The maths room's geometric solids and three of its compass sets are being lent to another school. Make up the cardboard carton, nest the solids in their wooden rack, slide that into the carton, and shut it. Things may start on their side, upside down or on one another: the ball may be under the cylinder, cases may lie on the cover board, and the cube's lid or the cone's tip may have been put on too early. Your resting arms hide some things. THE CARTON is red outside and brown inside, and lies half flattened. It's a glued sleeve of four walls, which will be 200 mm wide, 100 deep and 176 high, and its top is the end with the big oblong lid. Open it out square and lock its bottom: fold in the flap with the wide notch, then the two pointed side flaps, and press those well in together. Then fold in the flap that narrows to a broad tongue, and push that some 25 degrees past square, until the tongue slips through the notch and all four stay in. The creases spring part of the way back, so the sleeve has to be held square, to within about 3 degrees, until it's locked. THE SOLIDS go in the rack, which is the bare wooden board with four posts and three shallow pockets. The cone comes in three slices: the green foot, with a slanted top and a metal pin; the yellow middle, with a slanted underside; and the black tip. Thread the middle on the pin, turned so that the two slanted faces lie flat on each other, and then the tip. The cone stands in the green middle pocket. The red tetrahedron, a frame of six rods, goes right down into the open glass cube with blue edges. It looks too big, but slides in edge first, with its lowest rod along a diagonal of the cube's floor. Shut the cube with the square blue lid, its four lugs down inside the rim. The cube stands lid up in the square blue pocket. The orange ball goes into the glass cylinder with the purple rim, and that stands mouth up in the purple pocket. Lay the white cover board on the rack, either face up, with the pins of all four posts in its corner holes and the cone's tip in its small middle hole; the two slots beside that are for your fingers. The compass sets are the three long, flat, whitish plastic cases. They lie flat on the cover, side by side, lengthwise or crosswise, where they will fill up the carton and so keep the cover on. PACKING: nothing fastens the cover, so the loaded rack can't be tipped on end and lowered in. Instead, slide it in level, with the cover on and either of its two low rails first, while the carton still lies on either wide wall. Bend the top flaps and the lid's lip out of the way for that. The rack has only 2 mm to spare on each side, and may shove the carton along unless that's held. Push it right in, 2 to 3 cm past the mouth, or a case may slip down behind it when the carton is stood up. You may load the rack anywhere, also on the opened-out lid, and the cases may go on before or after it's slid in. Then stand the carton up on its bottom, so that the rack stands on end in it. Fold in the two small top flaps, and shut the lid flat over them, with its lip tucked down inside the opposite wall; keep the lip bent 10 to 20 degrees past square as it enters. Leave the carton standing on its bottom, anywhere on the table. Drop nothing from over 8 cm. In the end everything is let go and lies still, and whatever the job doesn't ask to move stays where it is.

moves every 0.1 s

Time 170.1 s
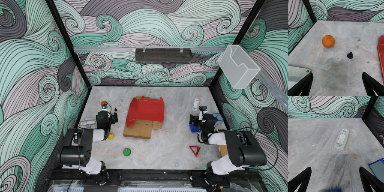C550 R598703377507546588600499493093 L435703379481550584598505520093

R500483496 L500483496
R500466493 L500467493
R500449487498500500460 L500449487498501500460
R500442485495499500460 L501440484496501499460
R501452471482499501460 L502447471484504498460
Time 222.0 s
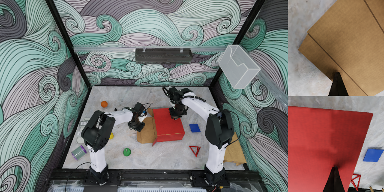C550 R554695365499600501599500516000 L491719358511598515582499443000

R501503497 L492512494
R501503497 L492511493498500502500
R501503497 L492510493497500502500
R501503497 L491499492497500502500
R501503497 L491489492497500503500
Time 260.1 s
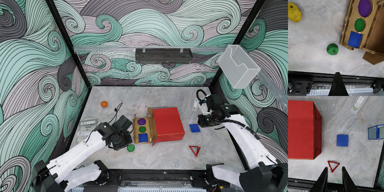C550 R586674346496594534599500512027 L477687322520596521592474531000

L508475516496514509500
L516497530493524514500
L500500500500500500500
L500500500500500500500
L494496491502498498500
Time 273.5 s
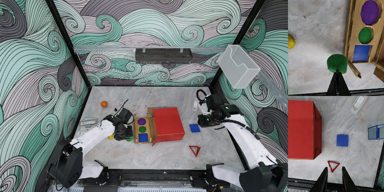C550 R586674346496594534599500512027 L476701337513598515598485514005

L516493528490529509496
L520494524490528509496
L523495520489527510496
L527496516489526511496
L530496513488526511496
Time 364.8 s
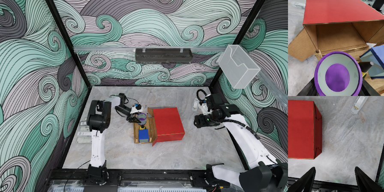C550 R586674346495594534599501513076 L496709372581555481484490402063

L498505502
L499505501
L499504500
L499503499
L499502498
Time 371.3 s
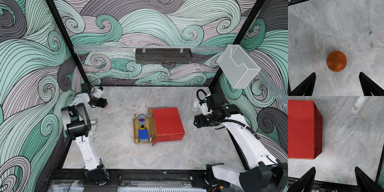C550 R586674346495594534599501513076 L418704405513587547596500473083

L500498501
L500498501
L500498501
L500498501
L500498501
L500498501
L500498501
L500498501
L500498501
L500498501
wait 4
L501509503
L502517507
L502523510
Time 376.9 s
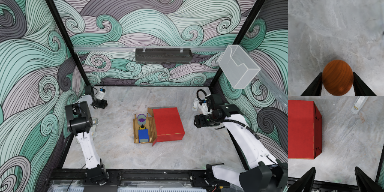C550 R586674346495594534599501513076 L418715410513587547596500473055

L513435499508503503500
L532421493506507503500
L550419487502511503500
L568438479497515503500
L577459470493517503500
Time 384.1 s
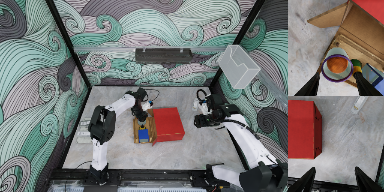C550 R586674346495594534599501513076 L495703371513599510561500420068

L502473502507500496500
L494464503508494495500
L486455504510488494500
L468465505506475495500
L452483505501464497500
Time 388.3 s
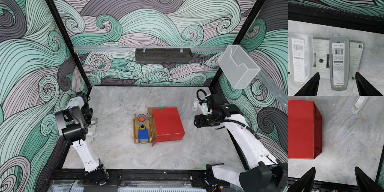C550 R586674346495594534599501513076 L399712367484599496485501599068

L496522504
L496519505
L497512505
L498506505
L498501505
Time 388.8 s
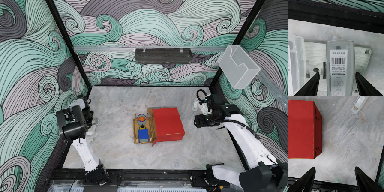C550 R586674346495594534599501513076 L399718368483599497484500599068

L499499503
hold
hold
hold
L500499500500500500469
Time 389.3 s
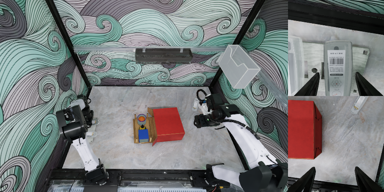C550 R586674346495594534599501513076 L398718368483599498484499599068

L500499500500500500469
L500499500500500500484
L500499500500500500494
L500499500500500500494
L500499500500500500494
L500499500500500500504
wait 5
L499486502503500501500
L499472503507500502500
L498453505512500505500
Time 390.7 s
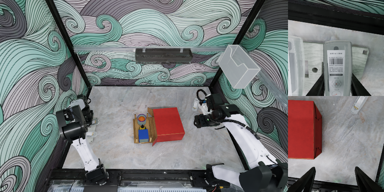C550 R586674346495594534599501513076 L398716369483598499484498599045

L497435508516500507500
L497426508519500508500
L498427506519500508500
L501438505517501507500
L503447505515502506500
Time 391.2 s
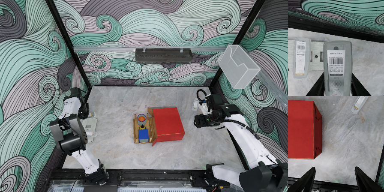C550 R586674346495594534599501513076 L397692370474595520486476596045

L523478512508512504500
L543504519500522502500
L564529525494531501500
L573540529491536501500
L571546528491536501500
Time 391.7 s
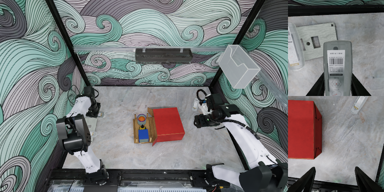C550 R586674346495594534599501513076 L417698375479596520516483597045

L568546525492535501500
L557537521494530500500
L549529519496525500500
L531524513497516499500
L519521510498510499500
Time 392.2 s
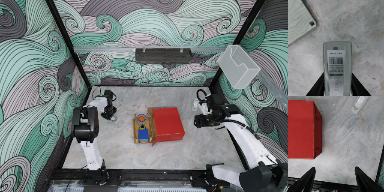C550 R586674346495594534599501513076 L436714379484598513548496588045

L510511509500505498500
L507504510502503498500
L506498510503502498500
L506497510504502498500
L506497510504501498500
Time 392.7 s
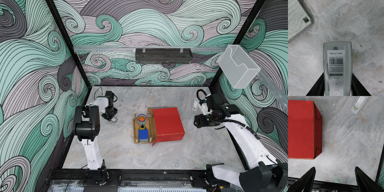C550 R586674346495594534599501513076 L437716379484598511550498586045

L506497510504501498500
L505497509503501498500
L504497507503501498500
L503498505
L502500502
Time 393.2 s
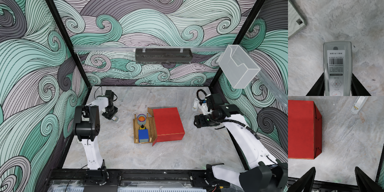C550 R586674346495594534599501513076 L438715381486598515551494586045

hold
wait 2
L500504498499500502500
L500508498499500504500
L499512496497500504500
L497516494496499504500
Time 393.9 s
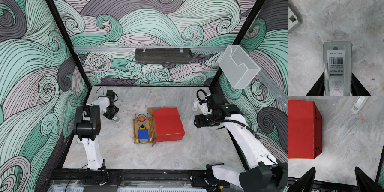C550 R586674346495594534599501513076 L439717382486598515552495585045

L494515493496499504500
L493512493496498504500
L494508493497498503500
L494506493497498503500
L494504494498498503500
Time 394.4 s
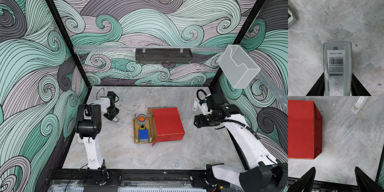C550 R586674346495594534599501513076 L439720381486598512552497585045

L494504494498498503500
L494504494498498503500
L494504494498499503500
L495504494498499503500
L496504494
L497503495
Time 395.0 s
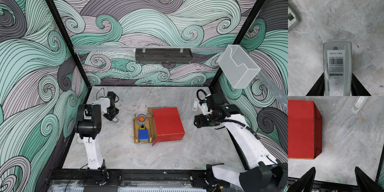C550 R586674346495594534599501513076 L439720381484598512552498585045

L498503495
L498503496
L498503496
L499502496
L500502498
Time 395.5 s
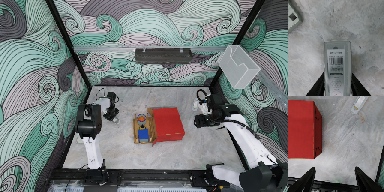C550 R586674346495594534599501513076 L438720380483598512551499586045

L500502498
L500502498
L500501498
L500501498
L500501498
L500501498
L500502498
L500501498
L500501498
L500501498
L500501498
L500501498499500500514
L500501498499500500514
L501500500500500499510
L500500500500500500500
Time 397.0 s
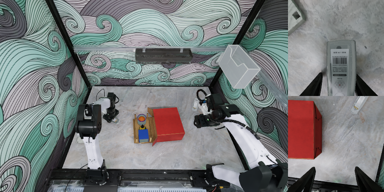C550 R586674346495594534599501513076 L437721379481598509551502586057

hold
L500499500
hold
L500486502503500500509
L501473504506500500509
L499455506511499499505
L497437509516498497500
L479425499514492496500
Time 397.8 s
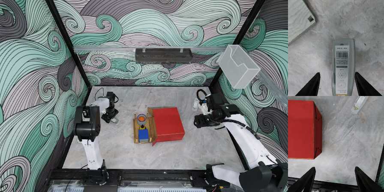C550 R586674346495594534599501513076 L436714377480597511551501586066

L462424487509487494500
L449429473503482491500
L449432466500481489500
L456433460499482487500
L461432457500483486500
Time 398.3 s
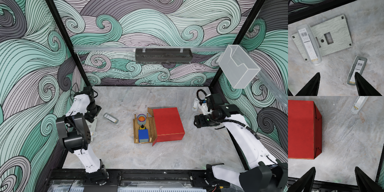C550 R586674346495594534599501513076 L413693364485599503525501597066

L465433454501484486500
L468435453502484486500
L479448460503488488500
L487460468504491490500
L500485482505496493500
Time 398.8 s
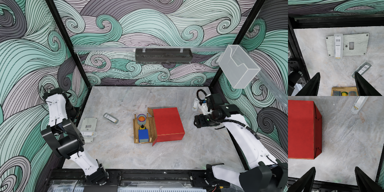C550 R586674346495594534599501513076 L398679346498600494502506600066

L505501496507500496500
L506515505509501498500
L503522511511501500500
L498524517513501502500
L495523520515501504500
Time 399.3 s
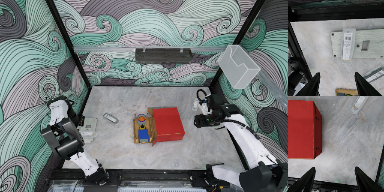C550 R586674346495594534599501513076 L401693341505599487502513599066

L493523522516500505500
L492524523516500505500
L492522524515500505500
L491520525515500504500
L491510525514500504500
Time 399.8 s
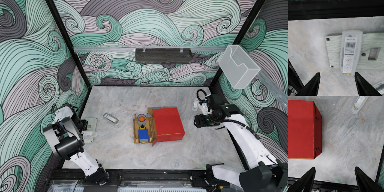C550 R586674346495594534599501513076 L401706341503599490502510599066

L492501523513500503500
L492494522512500502500
L494491520511500502500
L495491518510500501500
L496491516509500501500
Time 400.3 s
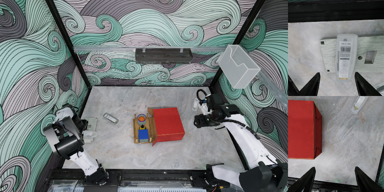C550 R586674346495594534599501513076 L400708343501600494502506600066

L496491514508500501500
L496491511506500501500
L496491509505500501500
L497492506504500501500
L498494503
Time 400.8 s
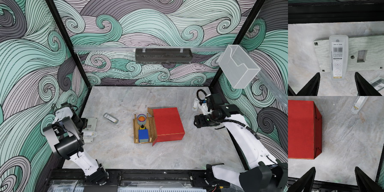C550 R586674346495594534599501513076 L400707347502600500502500600066

L499496501
L500498500
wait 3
L501509499
L502519500499500501500
L503526500
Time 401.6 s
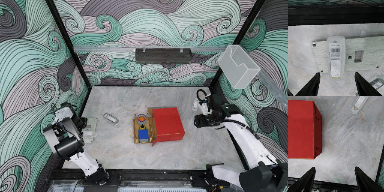C550 R586674346495594534599501513076 L399707347500600503502497600066

L504532498
L502534498497500500500
L502535498496500499500
L502529497496500499500
L503522496496500499500
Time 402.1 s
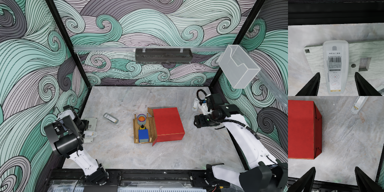C550 R586674346495594534599501513076 L399714348500600503502497600066

L503515496497500500500
L504514495496500499500
L505514493496500499500
L505514493495500499500
L505512493496500499500
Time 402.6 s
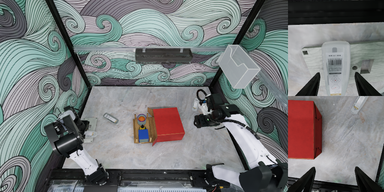C550 R586674346495594534599501513076 L399717348500600502502498600066

L503508496497500499500
L500503498
L499501499
hold
hold
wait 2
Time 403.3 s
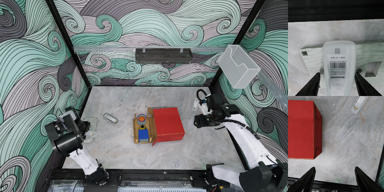C550 R586674346495594534599501513076 L400718347501600500503500600066

L500499500500500500472
L500499500500500500472
L500499500500500500484
L500500500500500500494
L500499500500500500494
L500500500500500500494
L500499500500500500504
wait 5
L499486502503500503500
L497472504507500505500
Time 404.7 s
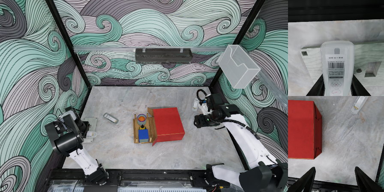C550 R586674346495594534599501513076 L400718347500600501502499600044

L496453506513500509500
L494437508518500512500
L495431508520500513500
L497433505520500513500
L500435502520501513500
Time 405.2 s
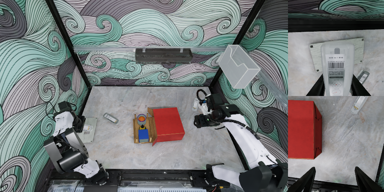C550 R586674346495594534599501513076 L398695349486596523504478597044

L502434501521501514500
L524469502512509508500
L546506504502517501500
L565542503491524496500
L569555501488526494500
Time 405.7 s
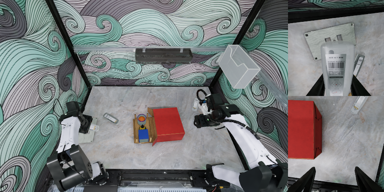C550 R586674346495594534599501513076 L414692347487595529522474594044

L564553500489525496500
L559549501490524497500
L548540502493520498500
L539533503495516499500
L522526502496509499500
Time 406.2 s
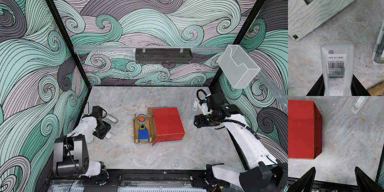C550 R586674346495594534599501513076 L436711344499599512549490587044

L511524501495505499500
L503515502
L502508502
L501502503
L501501503
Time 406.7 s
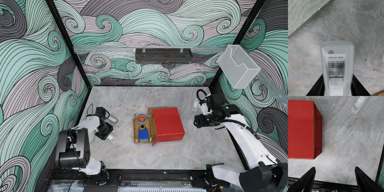C550 R586674346495594534599501513076 L438716343499600507551494586044

L501501503
L501500503
L501500503
L501499502
hold
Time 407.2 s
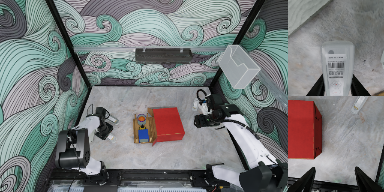C550 R586674346495594534599501513076 L438716344499600508551493586044

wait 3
L501503499499500500500
L501507497497500500500
L501511495495500500500
L501515493493500500500
L500515493493500500500
L500513493493499500500
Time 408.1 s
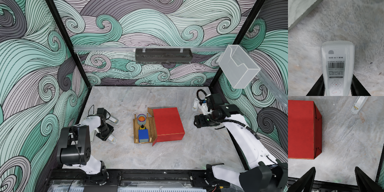C550 R586674346495594534599501513076 L438719343500600504551497586044

L500508495496499500500
L500505497497499500500
L500504497
L500504497
L500504497
L499504497
L500503497
L500503497
L500503498
L500503498
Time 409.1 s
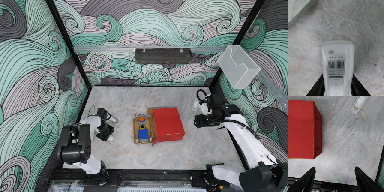C550 R586674346495594534599501513076 L438720342500600502551498586044

L500502498
L500502498
L500501498498500500514
L500499498498500500514
L500499498498500500510
L499496499
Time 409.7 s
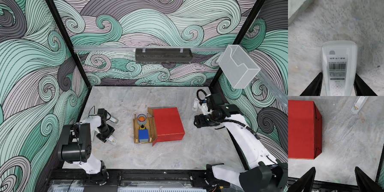C550 R586674346495594534599501513076 L438721342500600501551500586057

L499483503505500501500
L499471507511500501500
L495455512518498502500
L492446515522497503500
L468458518512486505500
L445473521501475506500
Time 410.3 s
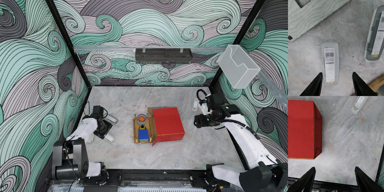C550 R586674346495594534599501513076 L434707347497598519545484588057

L424485524493466506500
L419489521490464507500
L426489514491467507487
L433488509491470507487
L453499502493479505493
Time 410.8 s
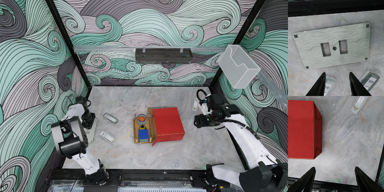C550 R586674346495594534599501513076 L405706358486599505505495600045

L469511497495486503500
L486511493496493502500
L492504496498496502500
L493499498500498503500
L493497499500498503500
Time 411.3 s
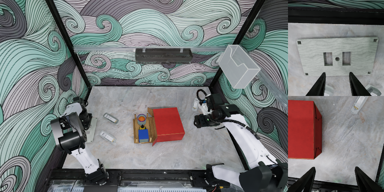C550 R586674346495594534599501513076 L401709357485599500497500600045

L494497498
L494498498
L495498498
L496498499
L497498499
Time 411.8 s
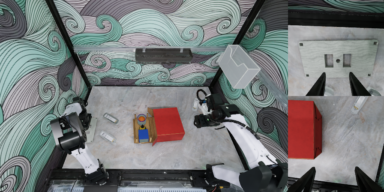C550 R586674346495594534599501513076 L400709357483599499496500600045

L499498500
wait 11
L499508502
L498518503
L497525502
L497530501
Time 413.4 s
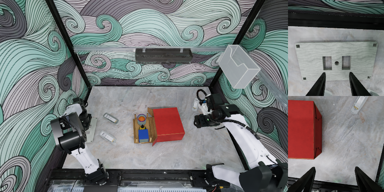C550 R586674346495594534599501513076 L399711357482598501495498600045

L497533500
L497533500
L498525500
L498517500
L499511500
